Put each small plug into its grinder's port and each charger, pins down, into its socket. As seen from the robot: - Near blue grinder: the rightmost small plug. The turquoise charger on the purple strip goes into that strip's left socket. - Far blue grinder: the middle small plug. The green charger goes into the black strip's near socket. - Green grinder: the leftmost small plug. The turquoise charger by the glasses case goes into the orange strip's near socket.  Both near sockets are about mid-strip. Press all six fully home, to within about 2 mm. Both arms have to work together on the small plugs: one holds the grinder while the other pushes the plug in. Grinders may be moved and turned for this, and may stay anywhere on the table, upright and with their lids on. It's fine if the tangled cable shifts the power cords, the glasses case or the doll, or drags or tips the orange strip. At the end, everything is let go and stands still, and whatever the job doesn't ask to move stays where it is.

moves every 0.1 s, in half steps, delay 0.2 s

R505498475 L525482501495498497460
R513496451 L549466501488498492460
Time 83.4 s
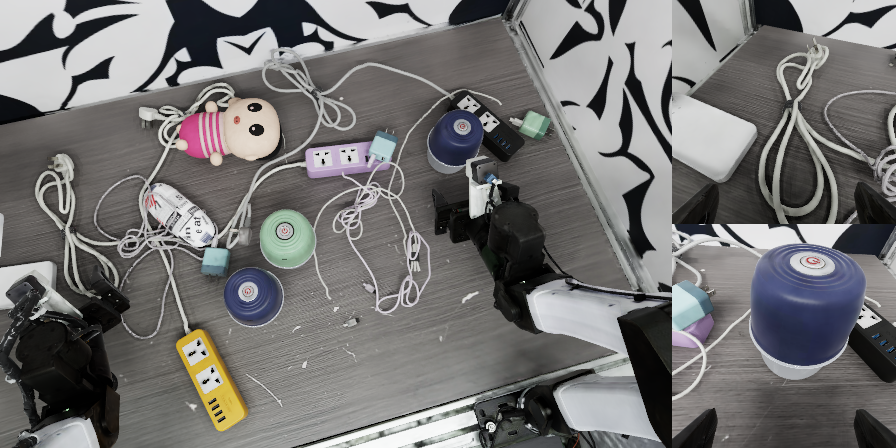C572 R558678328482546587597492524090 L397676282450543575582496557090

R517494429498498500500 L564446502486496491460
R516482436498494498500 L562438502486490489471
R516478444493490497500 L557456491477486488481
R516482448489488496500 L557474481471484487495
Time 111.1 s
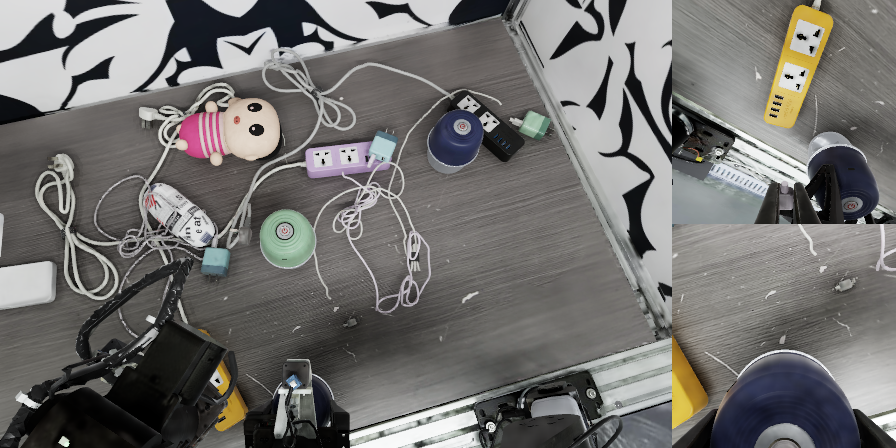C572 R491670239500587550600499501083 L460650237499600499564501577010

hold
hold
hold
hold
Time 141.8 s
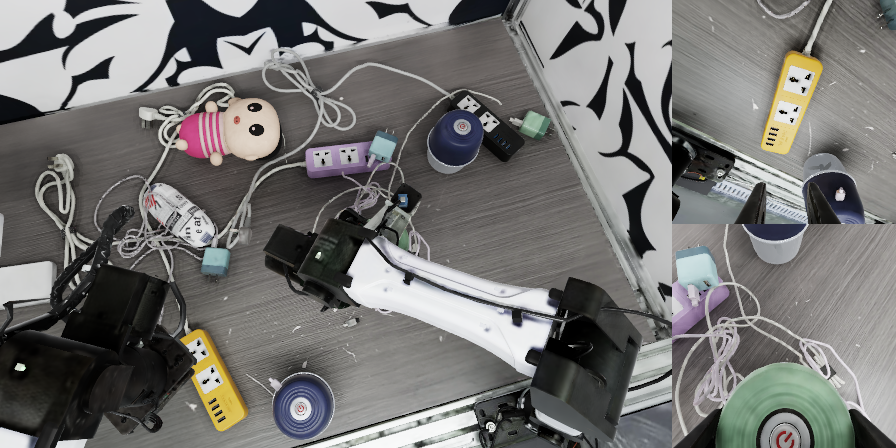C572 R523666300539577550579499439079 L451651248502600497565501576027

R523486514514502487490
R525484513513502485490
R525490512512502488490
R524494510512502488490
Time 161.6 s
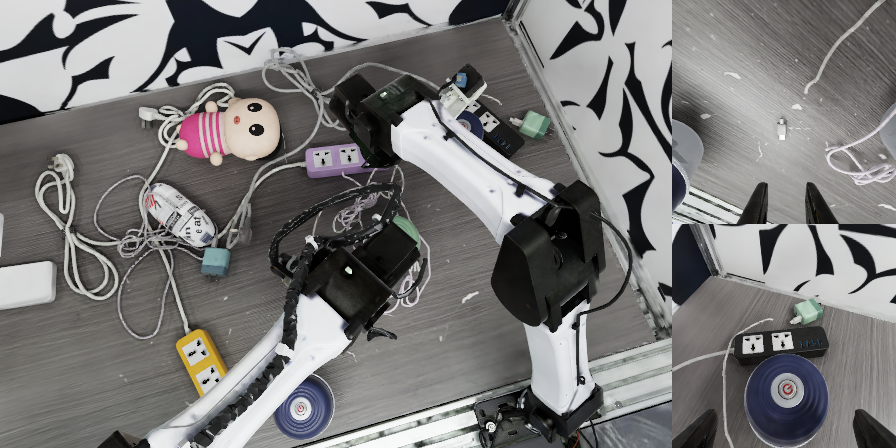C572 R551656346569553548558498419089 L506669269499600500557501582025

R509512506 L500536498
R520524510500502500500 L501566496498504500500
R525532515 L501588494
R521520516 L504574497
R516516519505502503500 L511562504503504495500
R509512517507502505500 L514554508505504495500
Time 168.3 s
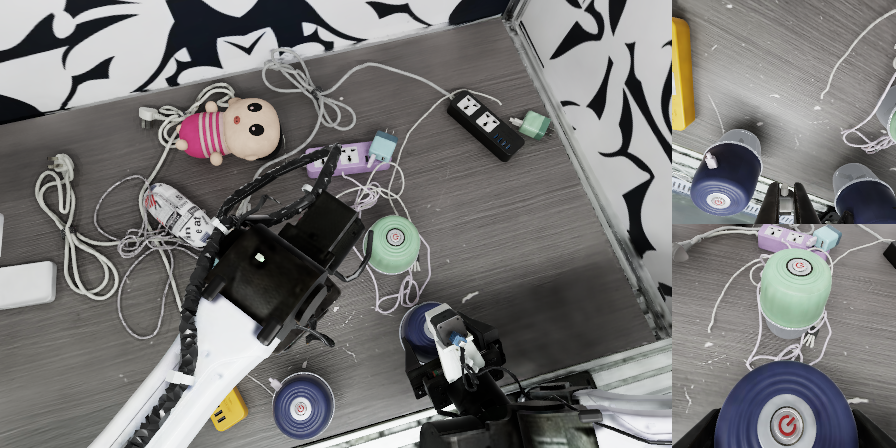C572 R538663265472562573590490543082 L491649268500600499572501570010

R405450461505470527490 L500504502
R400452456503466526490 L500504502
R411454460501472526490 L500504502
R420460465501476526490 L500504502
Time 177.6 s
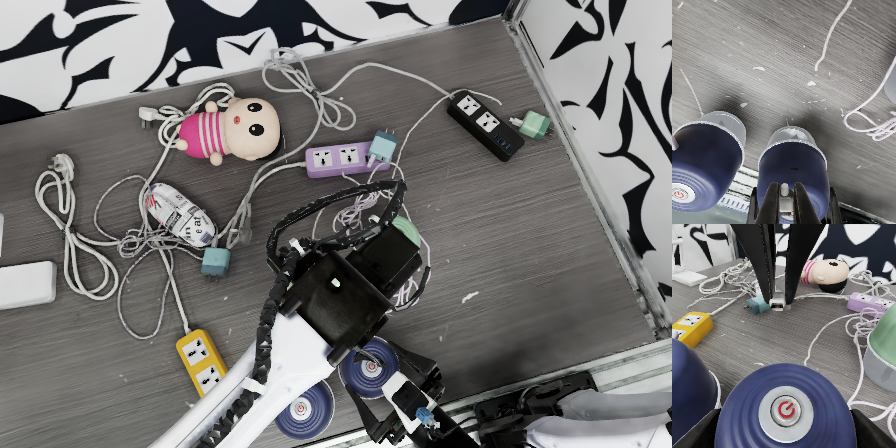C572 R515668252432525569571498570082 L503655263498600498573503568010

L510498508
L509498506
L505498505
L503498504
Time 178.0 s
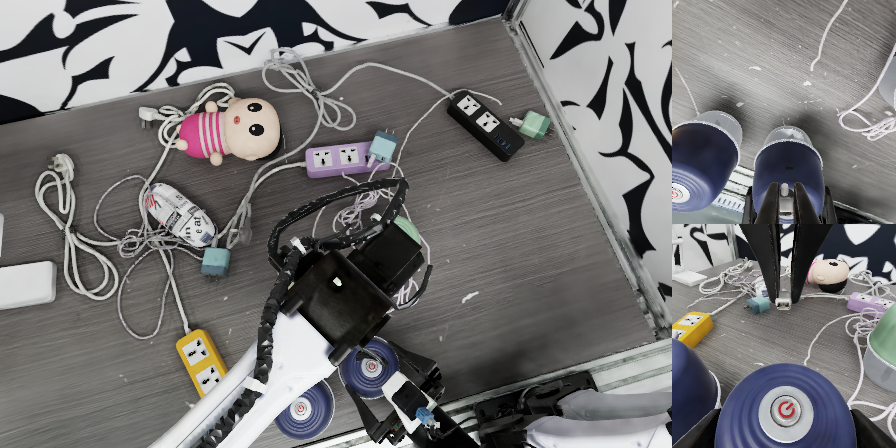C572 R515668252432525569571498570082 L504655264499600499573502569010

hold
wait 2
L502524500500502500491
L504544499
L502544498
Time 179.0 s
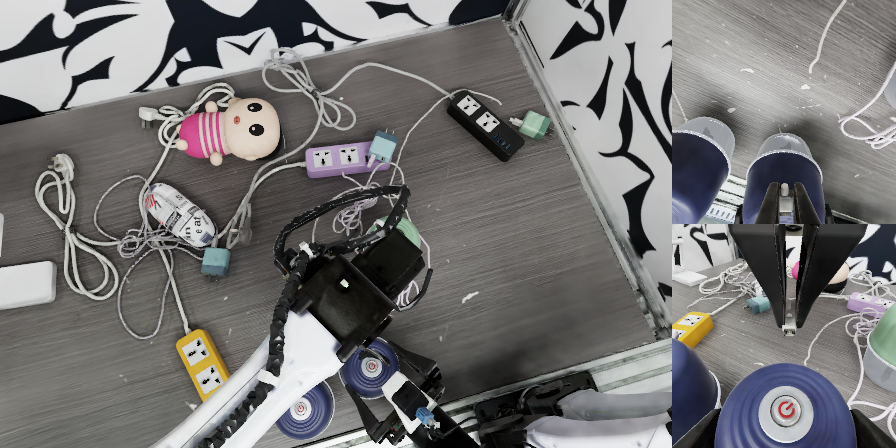C572 R515668252432525569571498570082 L505662265498600499573502568010

L505520495
L507516493
L506518487
L502516487
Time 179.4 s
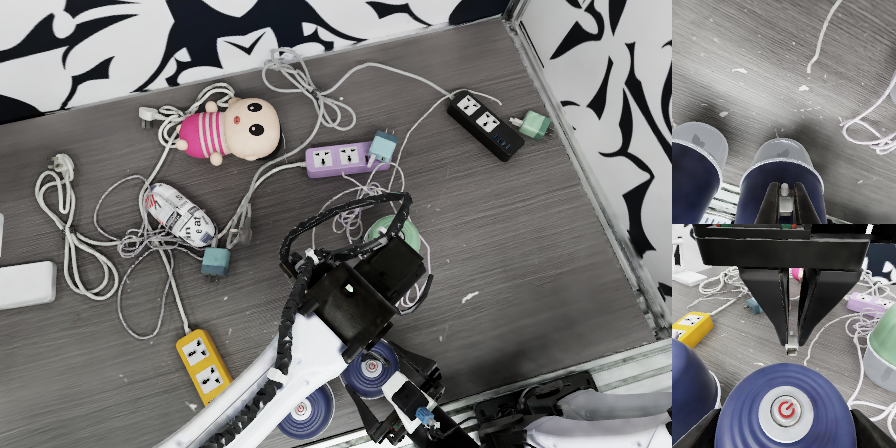C572 R515668252432525569571498570082 L506665265499600500574501568010

L501512485
L503510485
L505508483
L503506483
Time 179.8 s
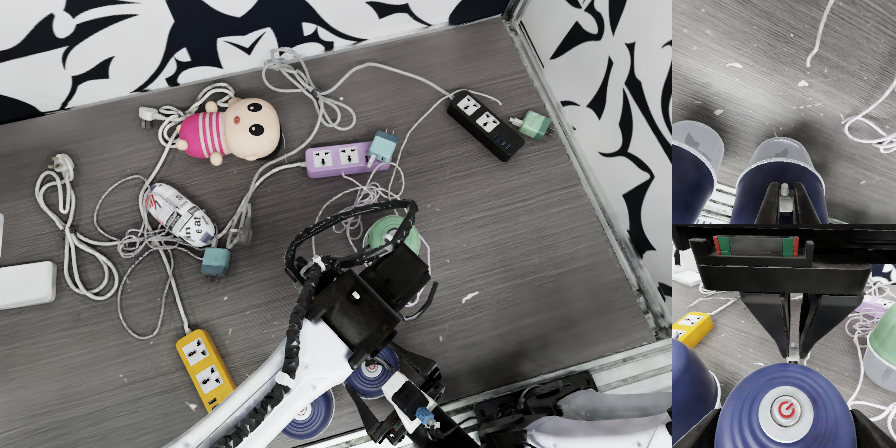C572 R515668252432525569571498570082 L508667263499600500574500567010

L500506482
L500504482494502499491
L500504482494502499491
L500504482494502499491
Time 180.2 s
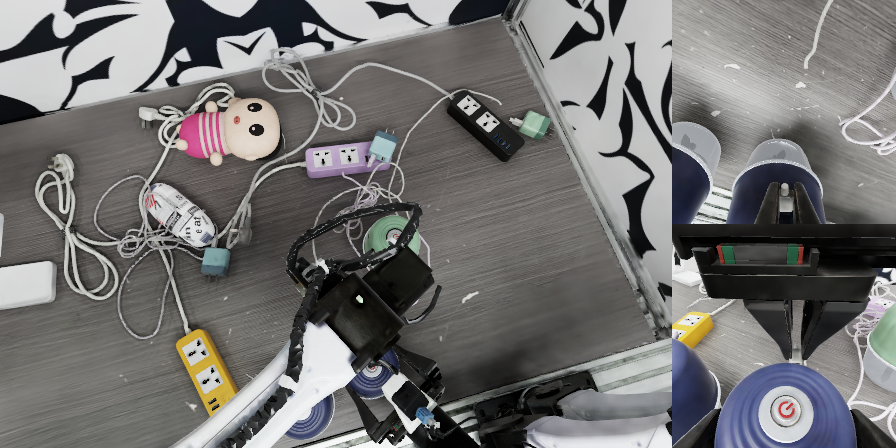C572 R515668252432525569571498570082 L508667264498600502573500568010

L500504482494502499491
L501500485
L504496487
L504494489
L504496489
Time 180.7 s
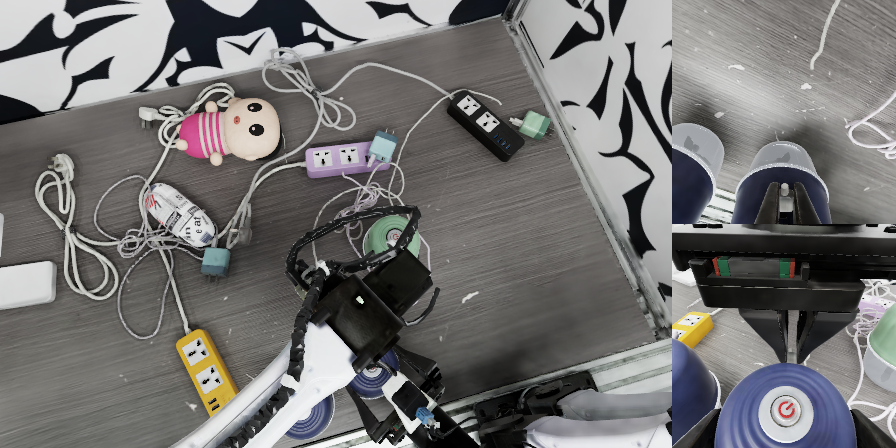C572 R515668252432525569571498570082 L507669263497600501573501568010

L504496489
L504496489
L504496489
L504496489
L504496489
L504496491
L504494491
L504496491
L504496491
L504498491
L505500495
L506502497
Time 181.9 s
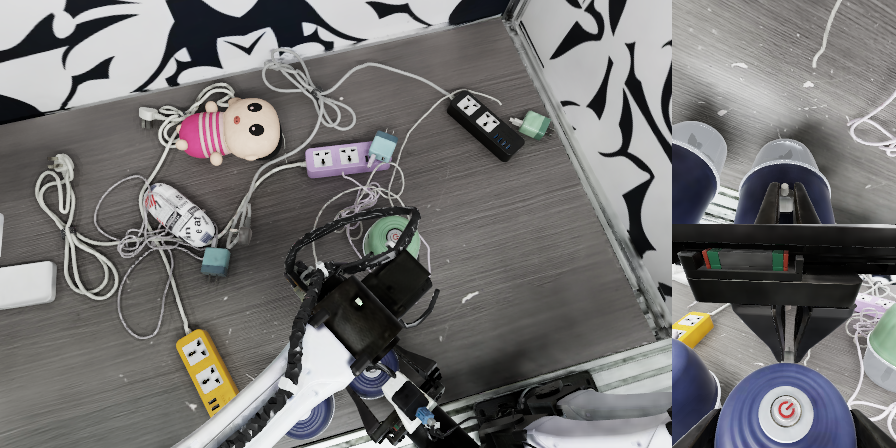C572 R515668252432525569571498570081 L507668262497600501574501568010

L506502497
L506502497
L506502497
L504502499
L504502499
L504502499
L504502499
L504502499
L504502499
L504502499
L506500497
L505498495497502496491
L510498490495504495491
L517498482495506493491
L521498480494506491491
L521498480498506490491
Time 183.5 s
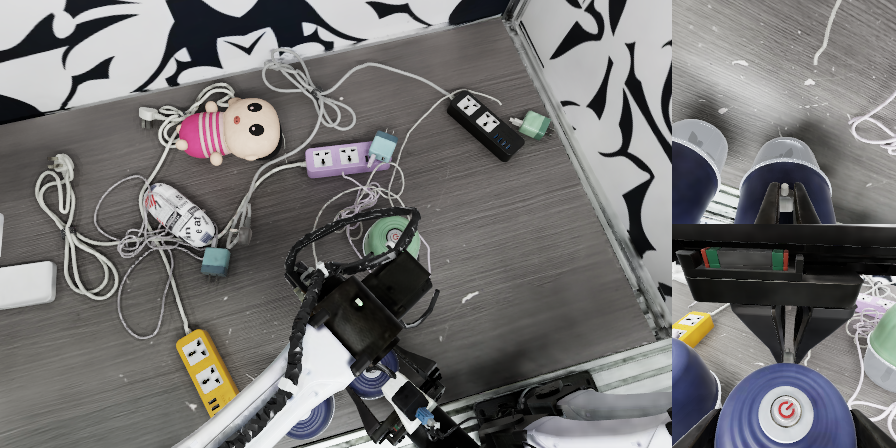C572 R515668252432525569571498570081 L507668262498600500574502568010

L521498482500506488491
L521500482501506485491
R503500504 L521500484498506490491
R503502506 L522500486495506495491
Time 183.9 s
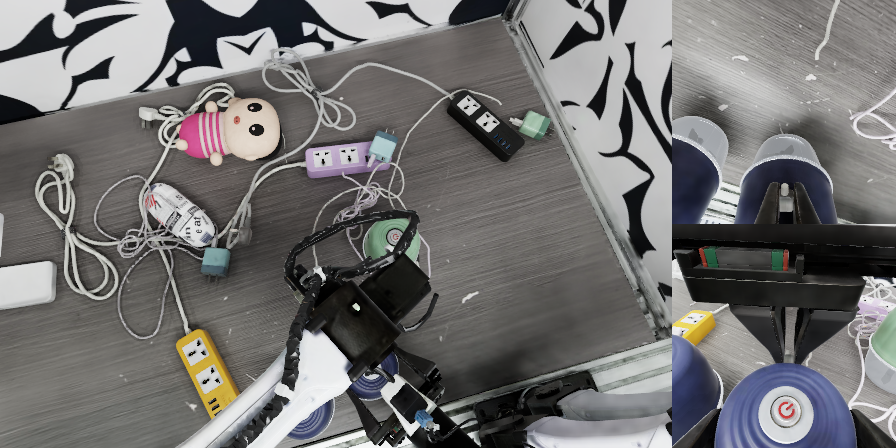C572 R515668252432525569570496571081 L508668261499600500574501567010

R503502506496504503490 L522500488491506498491
R503502506496504503490 L522500488488506500491
R503502506496504503490 L522500488486506503491
R503500507 L522500488487504505491
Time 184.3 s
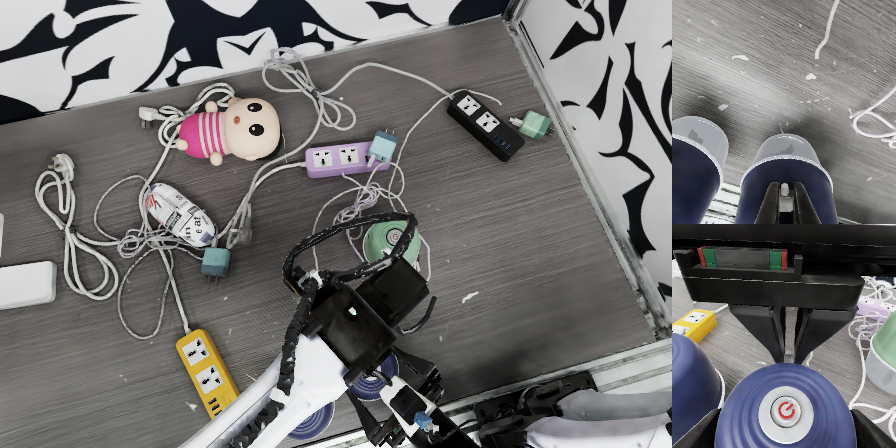C572 R515668251431525568570496572081 L507668260500600501574500567010

R503500506 L522500488490504500491
R503500506 L522500486495504495491
R501500506 L532500474493506487491
R501500506 L540500464493508483491
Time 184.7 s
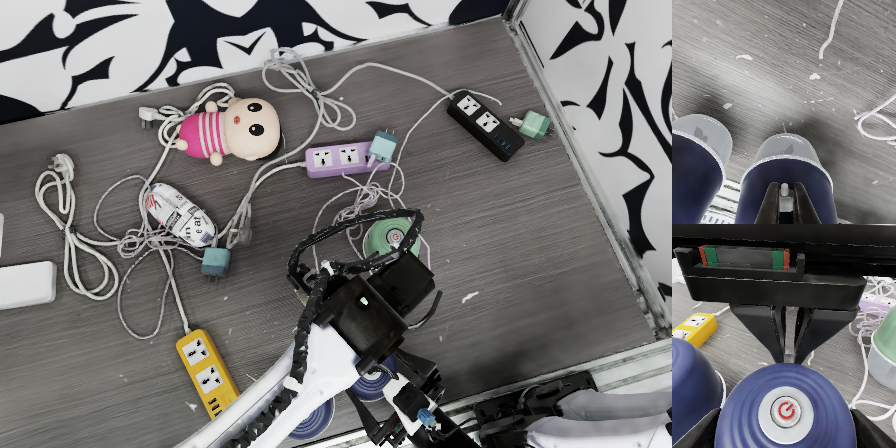C572 R515668252431525568570500571081 L508668260496600497574504567010

R501500506 L541500461491510483491
R503502507 L542500463491510485491
R503500507 L542500465489508486491
R503500507 L535500473491508487491
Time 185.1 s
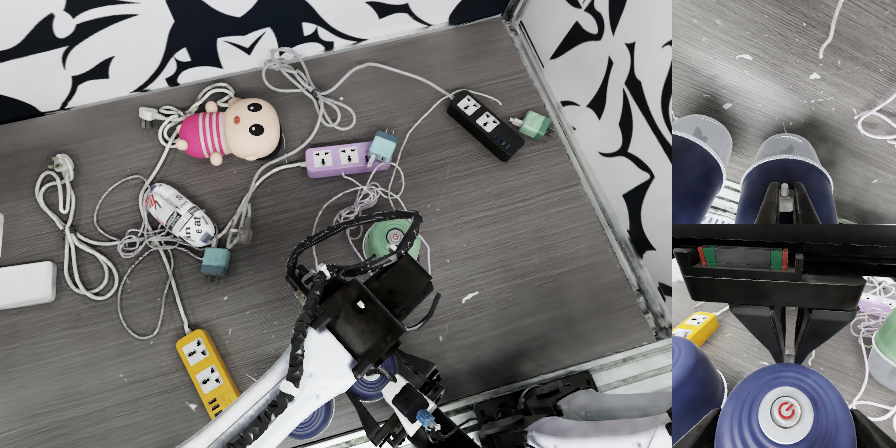C572 R515668251431525568570499572081 L507668260497600498574503567010

R503500507 L529500480494506489491
R503500507 L526500485496504491491
R503500507 L522500490496504491491
R503500507 L519500492498502492491
R503500507 L514500497499502494491
R503500507 L511500502501502494491
R503500507 L509500504
R503502507 L509500504
R503500507 L509500504
R503500507 L511500504
R503500507 L511500504
R503500507 L511500504
R503500507 L511500504
R503500507 L511500504
R503500507 L511500504
R503500507 L511500504
R503500507 L511500504
R503500507 L511500504
R503500507 L511500504
R503500507 L511500504
R503500507 L505496503500500498519
R503500507 L498494502500500500519
R503500507 L490484512502500500515
R503500507 L488476531507500497500
R503500507 L486450533507500497500
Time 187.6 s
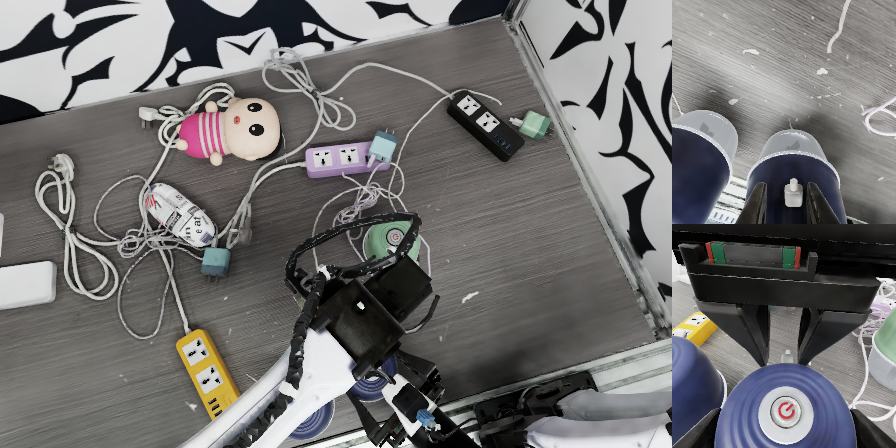C572 R515668251431525568570499571081 L507667259497600496575505567027

R503500507 L483428536509500496500
R503500506 L479440537510498500500
R503500504 L467466541514498509500
L456490547518496517500
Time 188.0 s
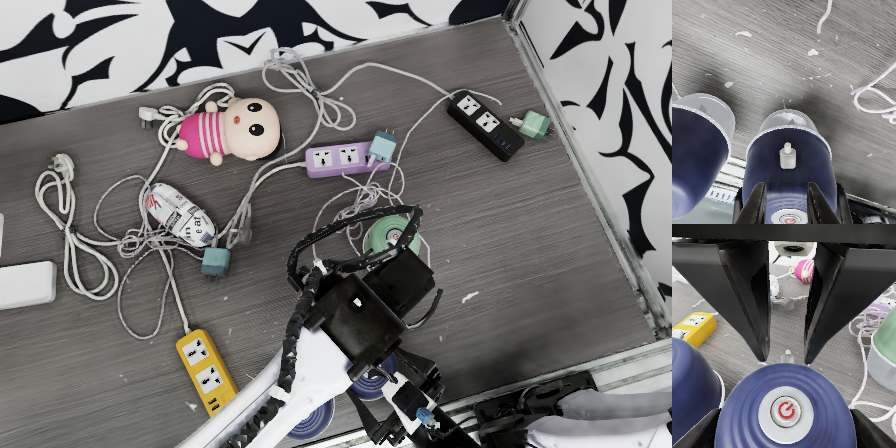C572 R515668252432525568570499571081 L510661257505600492576502565027

L456498555522494518500
L459500561523494516500
L461500563525494515500
L464500558523496516500
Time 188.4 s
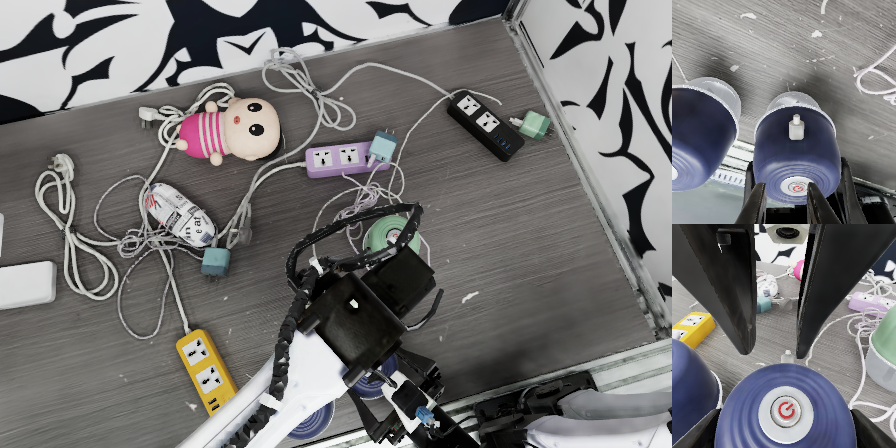C572 R515668252432525569571499571081 L510658255506599488576503564027

L468500555523496516500
L472500546521496514500
L480504532517498513500
L484506523512500512500
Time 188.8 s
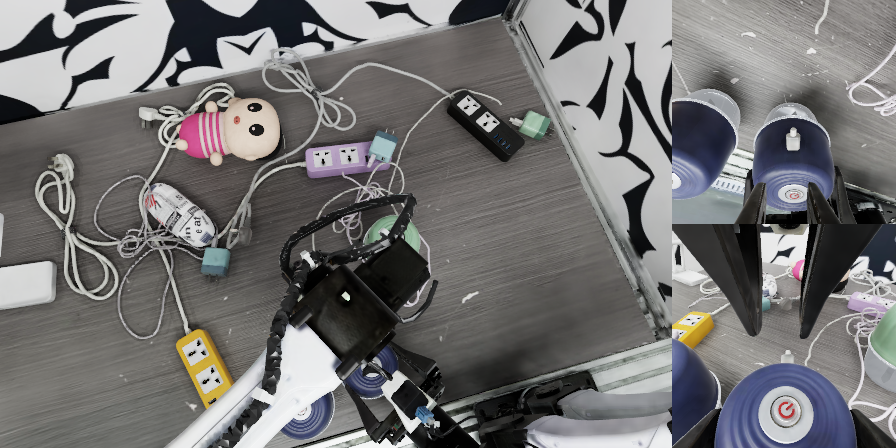C572 R515668252432525569571498570081 L508657258505600491576502565027

L489506516508500509500
L492506510505500507500
L495506505
L498506502
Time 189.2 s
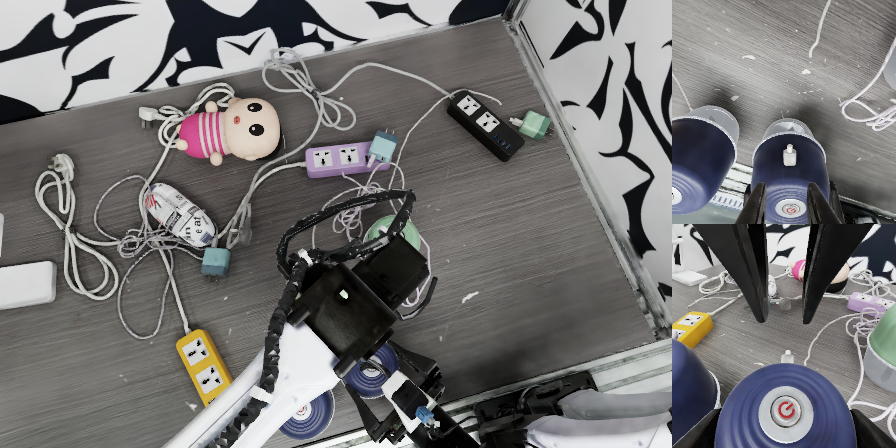C572 R515668253432525569571498570081 L506657262501600498575501566027

L500506500
L502504498
L502504498
L502504498
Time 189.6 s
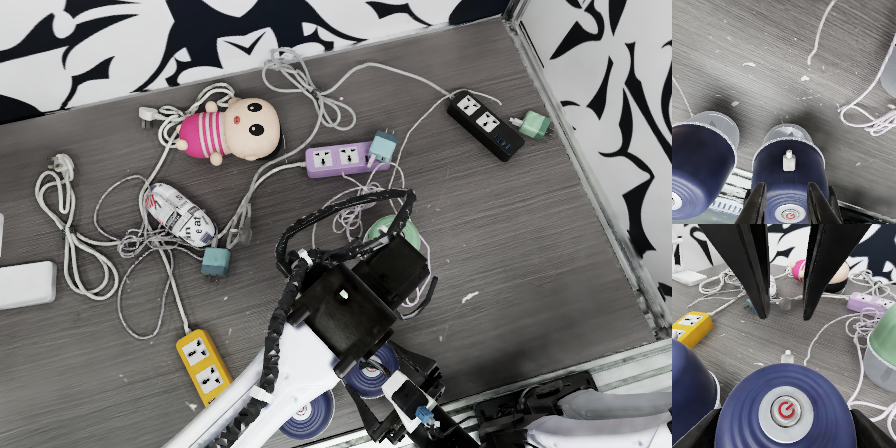C572 R515668253432525569571498570081 L506657263499600500575500566027

L502502498
hold
hold
hold
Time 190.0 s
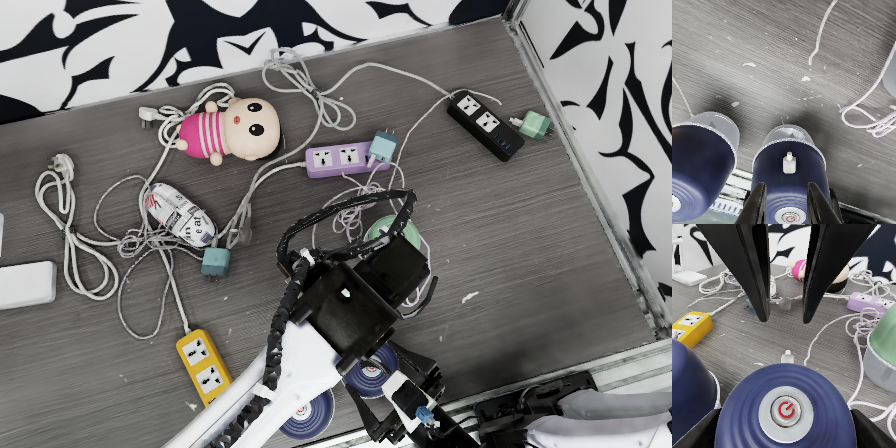C572 R515668253432525569571498570081 L506658263499600500575501566027

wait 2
R502496498500500500514 L474504511495510497531
R504490497500500500509 L448510526493520497531
R504486497500500500508 L428512538493528495516
R502474489 L420514540493536495500
R503464483495500507500 L426508537494542491500
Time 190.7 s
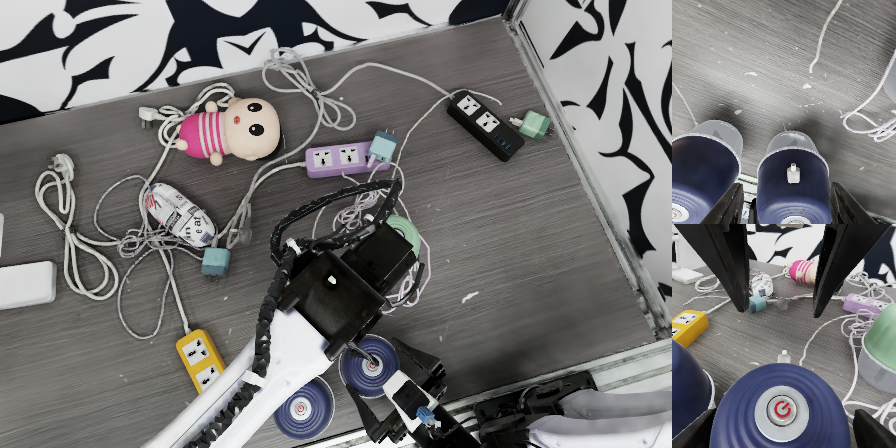C572 R516668253433526570572495570088 L501659266499600497577502563057

R502456481493500507500 L432506536496546491500
R506456480491500508500 L432506536494546491500
R511458482491500504500 L430508536494546491500
R513460483491500504500 L429510534493546493500
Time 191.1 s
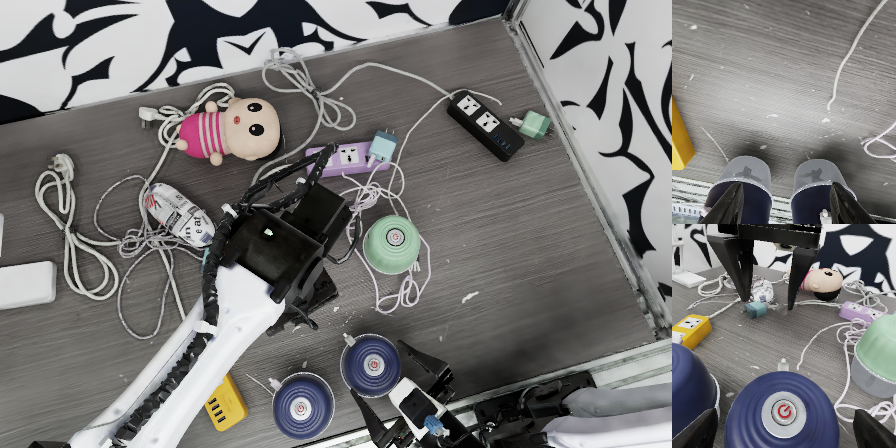C572 R518662252433524570571493570089 L488661274501600493586503551058

R520468498488500500500 L429514534491546494500
R529478513487498496500 L432514536491548496500
R533484522484498493500 L431514534491546496500
R535494536479494488500 L431518532489546496500
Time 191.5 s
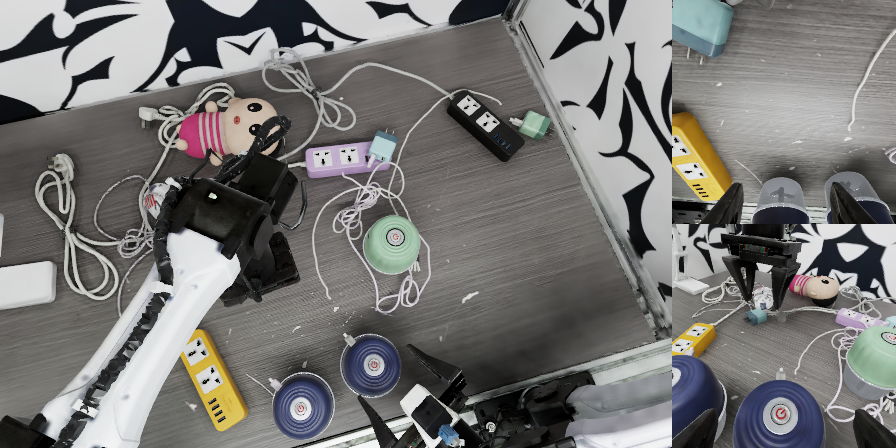C572 R521655251433525570571494570089 L476663281502599490594502535058

R536506548476492482500 L430522530489546496500
R539514556473488479500 L428526530487546498500
R536520548475480474500 L430530528487544498500
R528526541474474472500 L432534527490544500500
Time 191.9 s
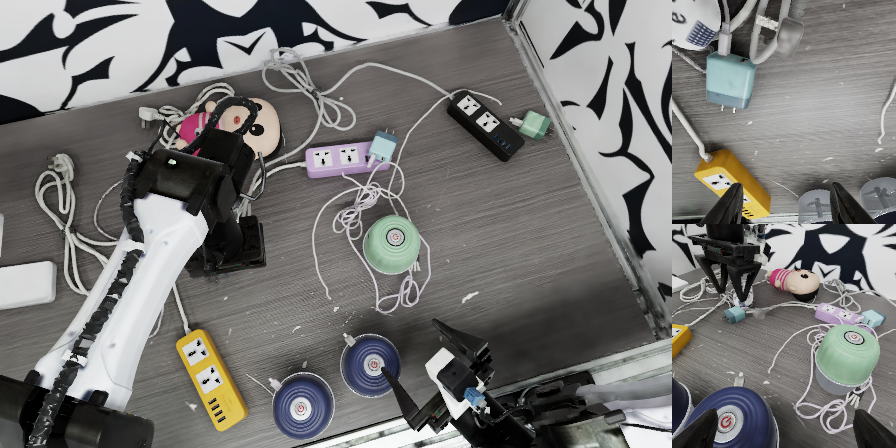C572 R529652261438531572575496566089 L464666288502599485599501517058

R523524532473468475500 L432536525490544500500
R500510508477464486500 L450524516492534502500
R493498503476460492500 L471512506494524501500
R490492510476458494500 L489500494496516501500
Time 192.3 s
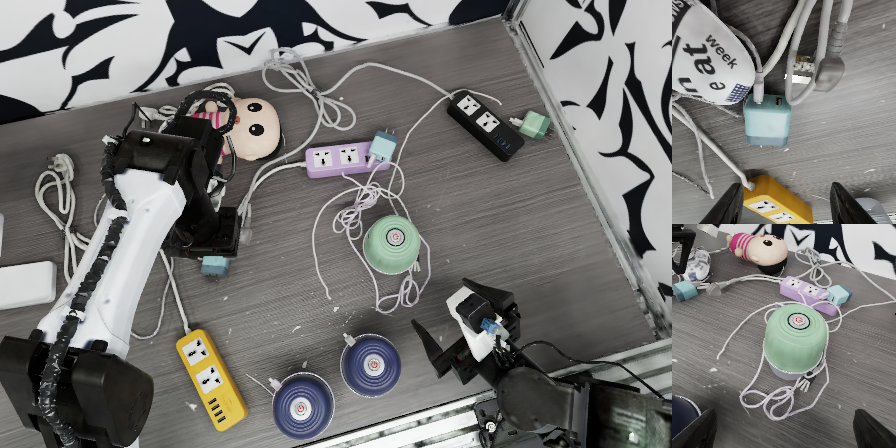C572 R541657275450547572578490561089 L454672294500598480600500499058

R505488534476466494500 L497496493496510501500
R487486517482464501500 L499496494498506500500
R478484514484458503500 L499496494
R483478526489460504500 L499498494
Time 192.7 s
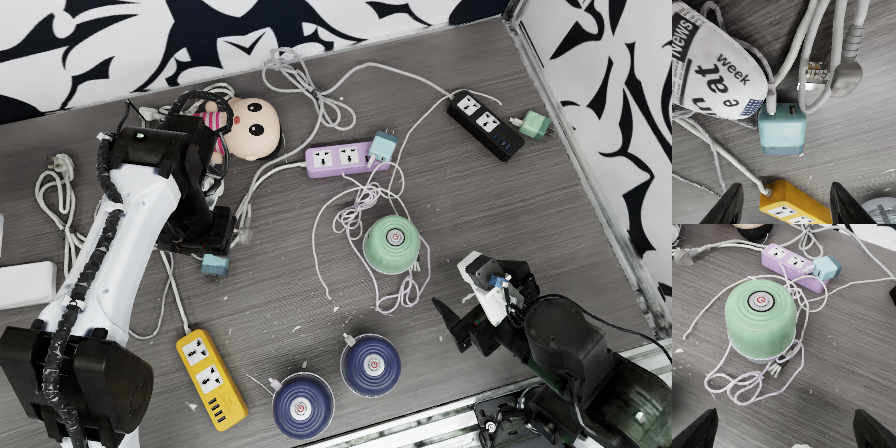C572 R549660283455562565576489564089 L451673295499598479600500491058

R502472551488470500500 L499498494
R491472538494472503500 L499498494
R492472540496472503500
R499476547496474501500
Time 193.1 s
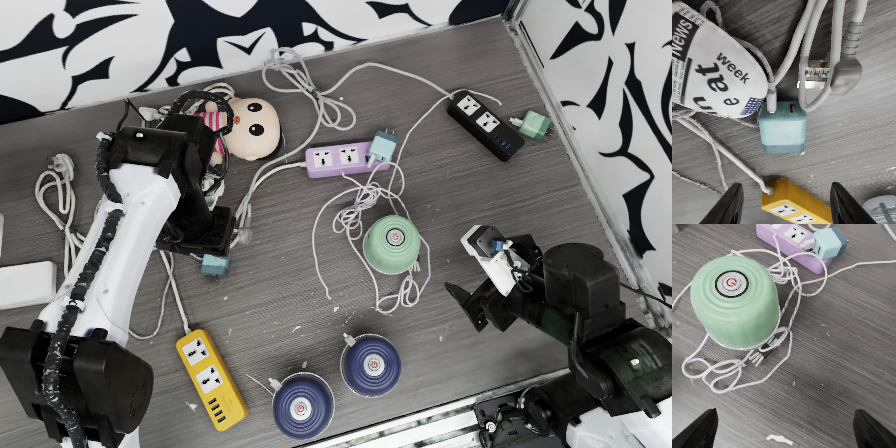C572 R554662290457573553571491570089 L451673295498598479600500490058

R515472566494480499500
R504474552496482503500
R506482550496482501500
R510480551496484499500
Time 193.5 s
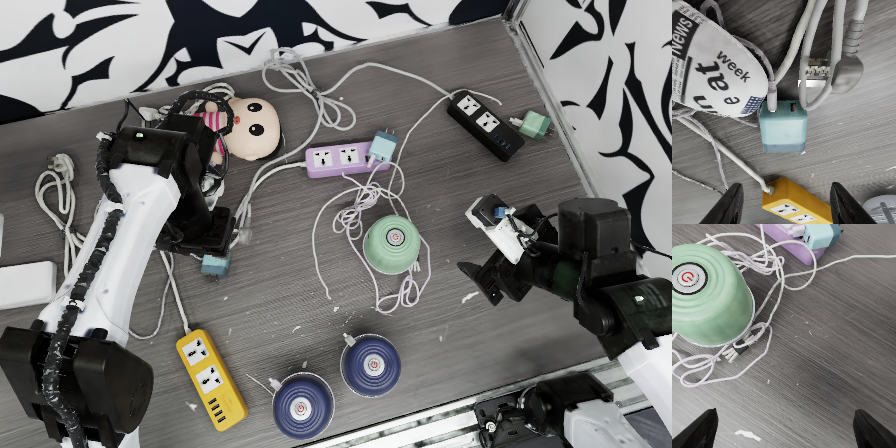C572 R559662298460580546566490575089 L451673294498598479599500490058

R520480572493486497500
R511482557496488501500
R515488554496490499500
R521490557493490495500
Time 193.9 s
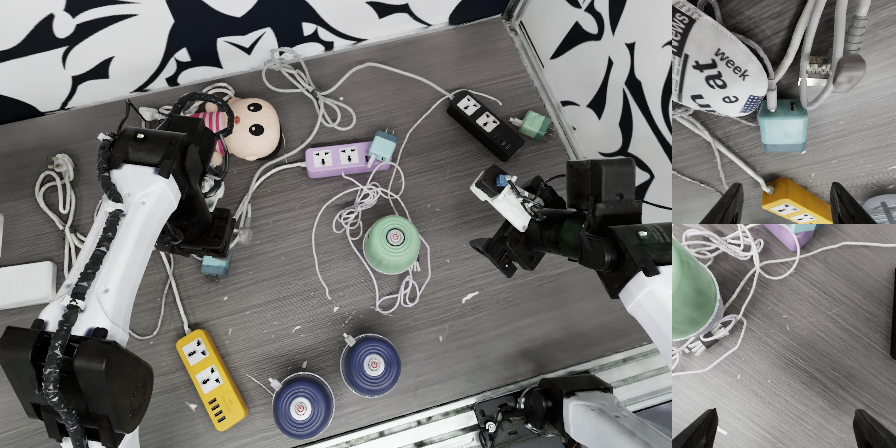C572 R564662308465585539561490579089 L451674294498597478599500490058

R531492575490492492500
R522492559493494495500
R522496553493496495500
R525496554493496493500
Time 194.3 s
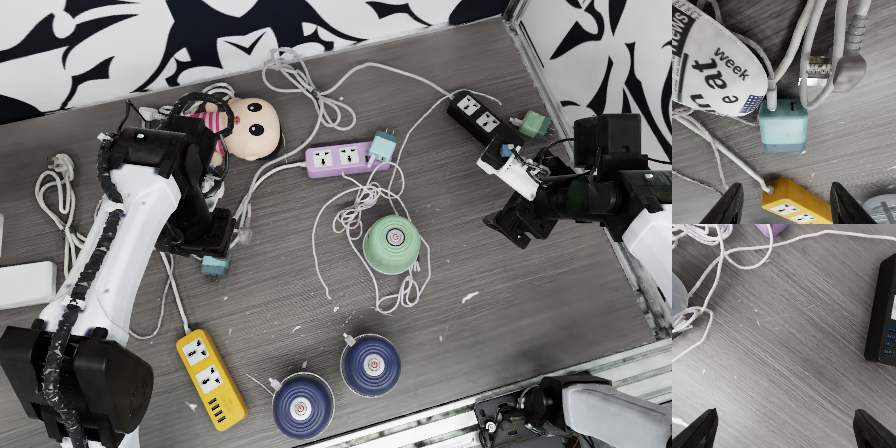C572 R570663317471590533557489581089 L451674294498597478599500490058

R534498573490498490500
R526498558493498493500
R527500554491498494500
R529502554490498492500
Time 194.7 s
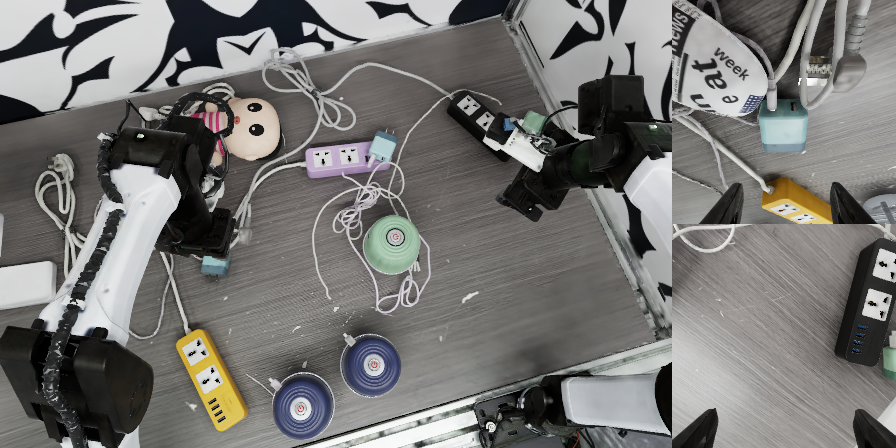C572 R575663326478593529554487583089 L451674294498597478599500490058

R536504570488500490500
R527506554491500494500
R528508550491500494500
R530508549488500492500
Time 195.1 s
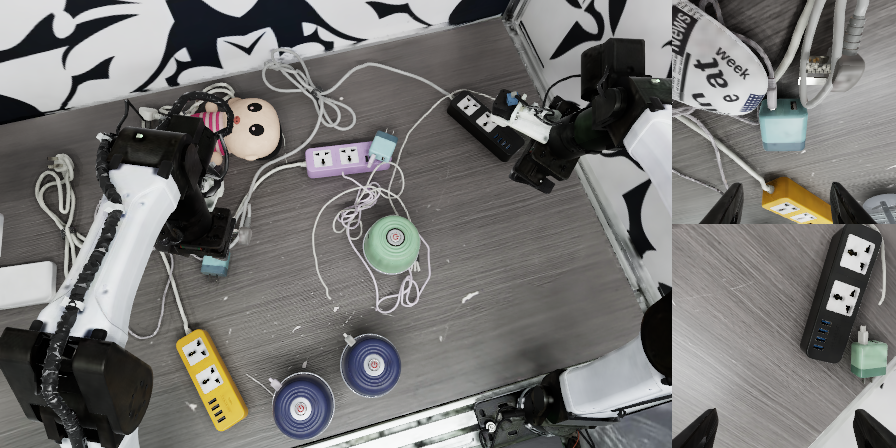C572 R582663336487596525551485584089 L451673294498598478599500490058

R538506568488500488500
R527510554489502494500
R527520544486502492500
R530526541484502491500
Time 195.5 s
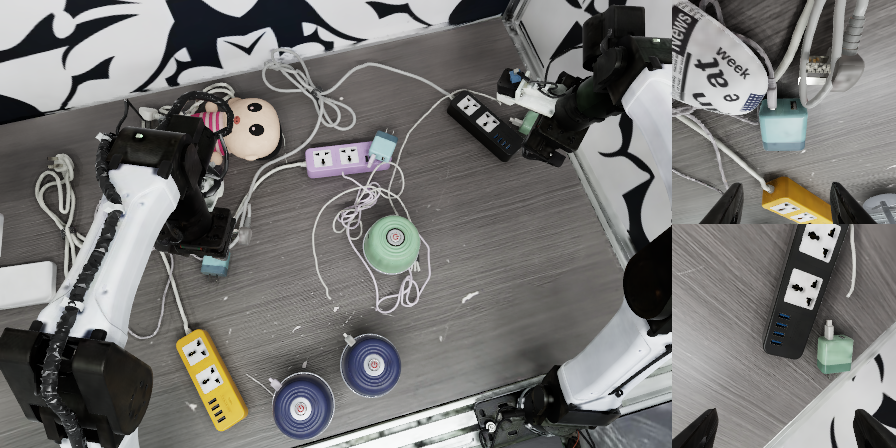C572 R590664348497598522548482586089 L451673294498598478599500490058

R535530554486502489500
R524530540489502494500
R518536521487504496500
R511534512487504498500
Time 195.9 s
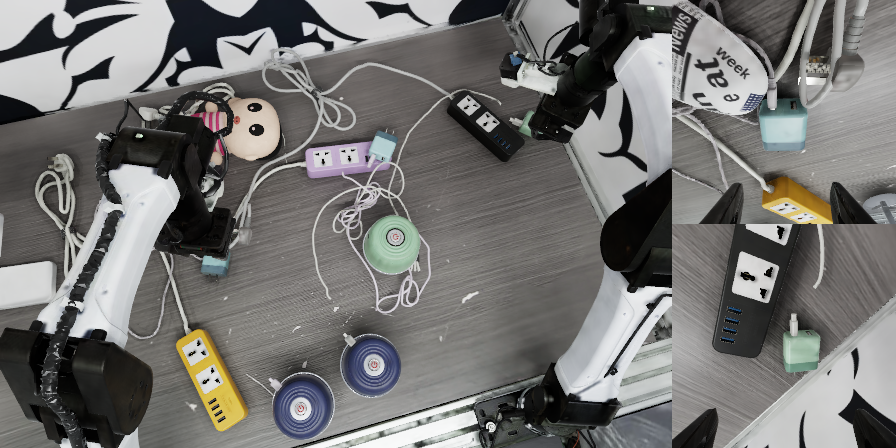C572 R596666358507598518545481587089 L451673294498598478599500490058

R510534520491504498500
R506536519492504500500
R503536514492504502500
R498530513494504503500
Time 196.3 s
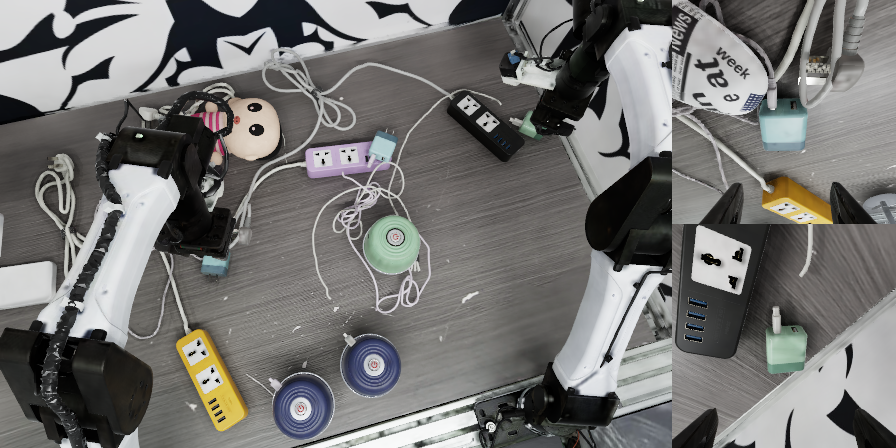C572 R599669361514598514544481588089 L451673294498598478599500490058

R496526511495504505500
R496526511495504505500
R494528511495504505500
R493530507495504505500
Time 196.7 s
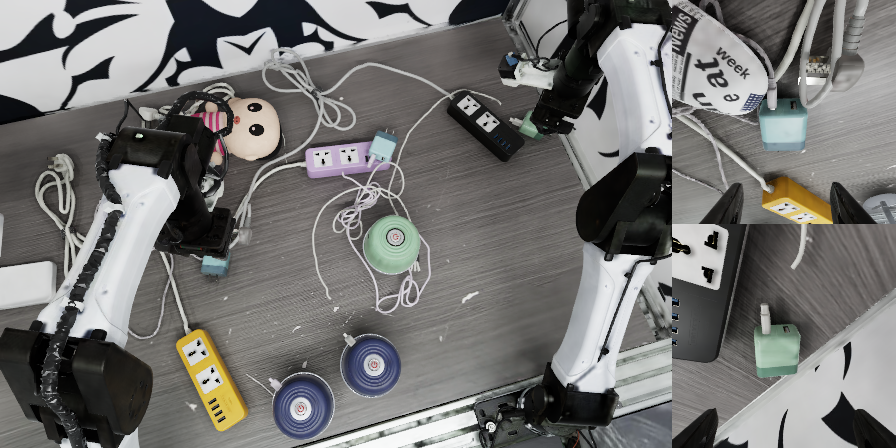C572 R601672364518598512543481588089 L451673294498598478599500490058

R491528504495504507500
R488522500496504509500
R486518503498504511500
R484516503498504511500
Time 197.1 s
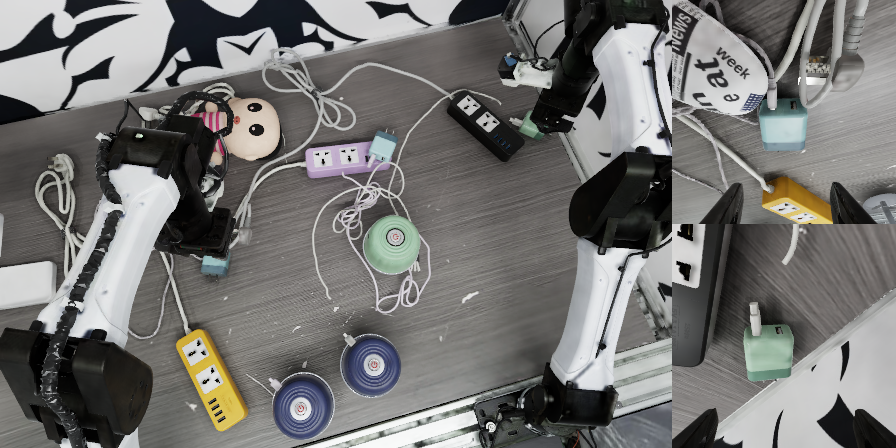C572 R603674365520597510542482589089 L451673294498598478599500490058

R484518503498504513500
R484520503498504513500
R485520499498504511500
R488512500500504508500
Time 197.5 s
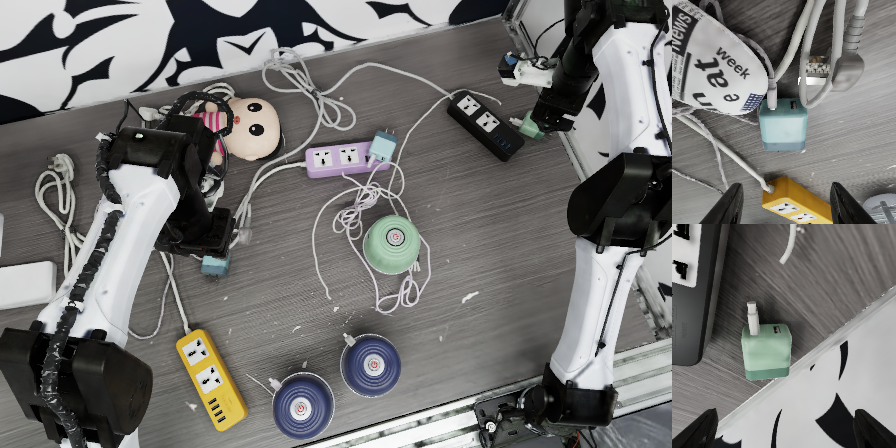C572 R603673365521597510542482589089 L451673294498598478599500490058

R492506500501504506500
R494504499
R498504500
R501496504
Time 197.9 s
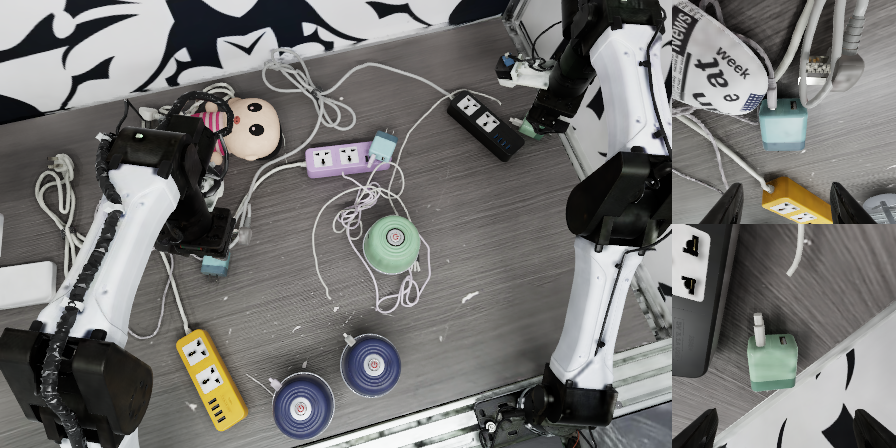C572 R601676365517598509544485589089 L451673294498598478599500490058

R501494504
R501494504
R502494502
R502492502
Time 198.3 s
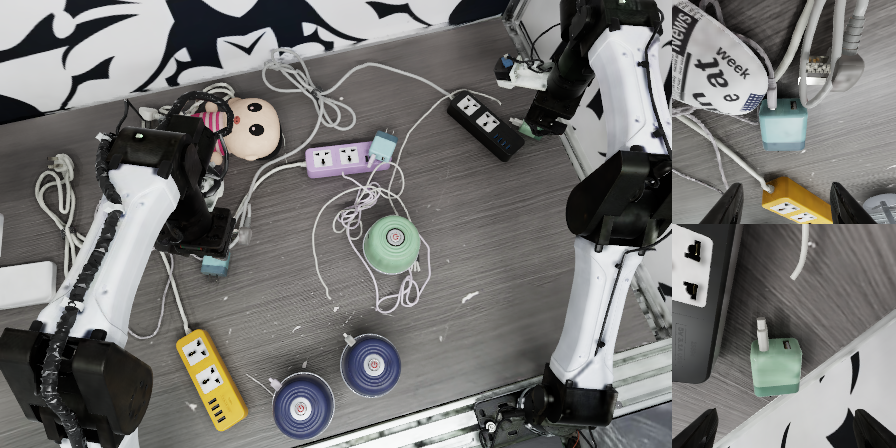C572 R601677365516598508545485588089 L451673294498598478599500490058

R502492502
R502494500
R502494500
R502512500500502500469
R502526500498502500469
R502534500498504500483
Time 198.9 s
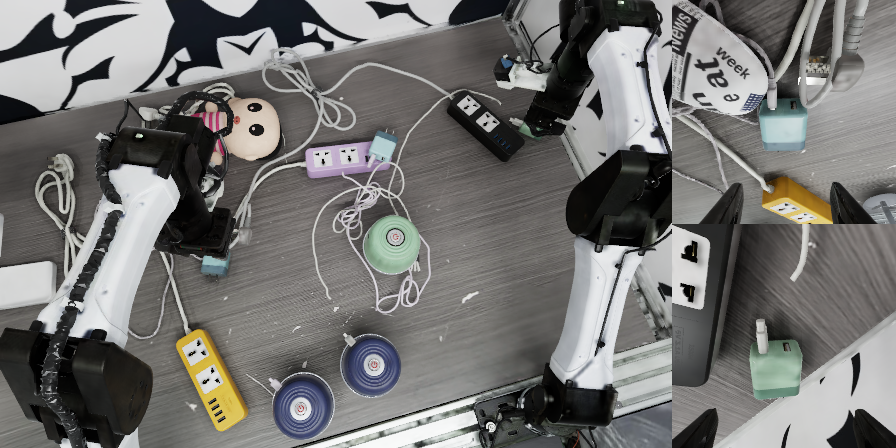C572 R601677365516598508545485588082 L451673294498598478599500490058

R502530502498504500500
R503526504
R503524504
R502530500
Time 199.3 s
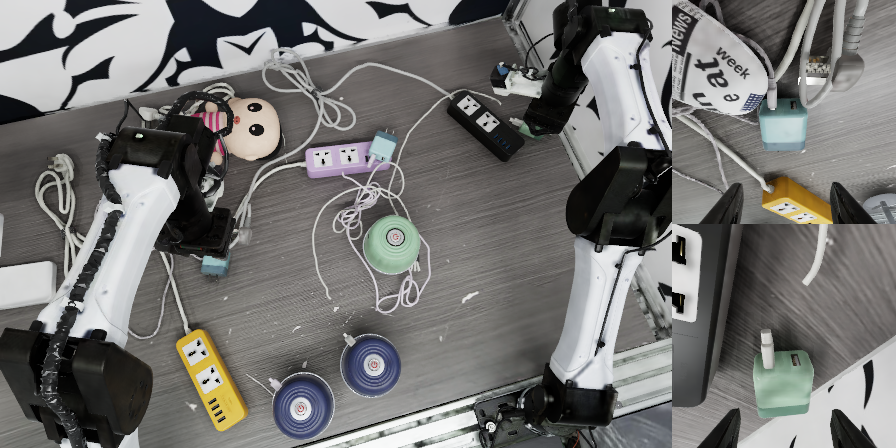C572 R601682364516599506545487588059 L451673294498598478599500490058

R502532500498504500500
R502526502
R503522504
R502522502
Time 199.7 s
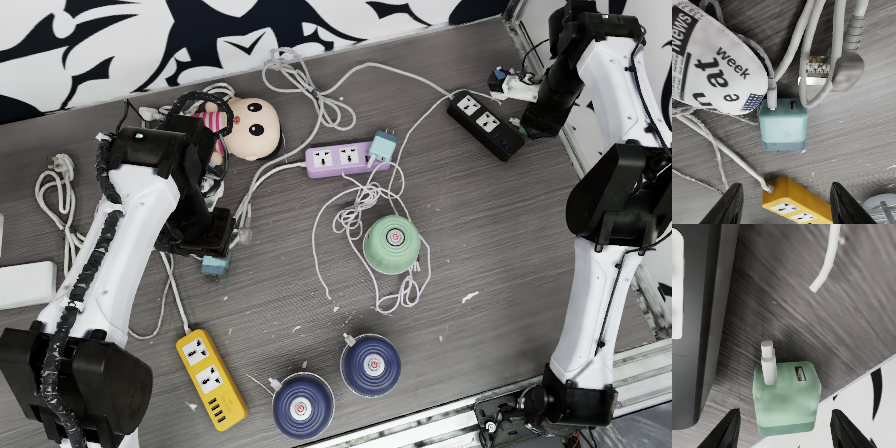C572 R601685364516599506546487588059 L451673294498598478599500490058

R502514502
R503506504
R502506500
R502506498
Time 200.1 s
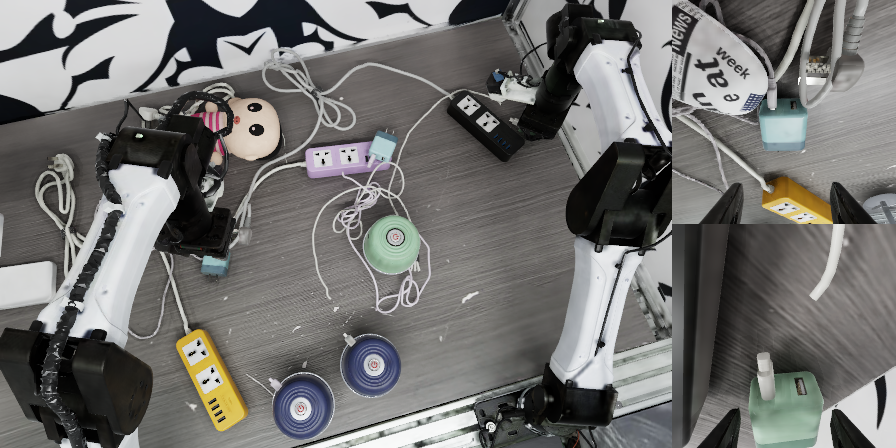C572 R601687365516599506547487587059 L451673294498598478599500490058

R502506498
R502504498
hold
R502504500
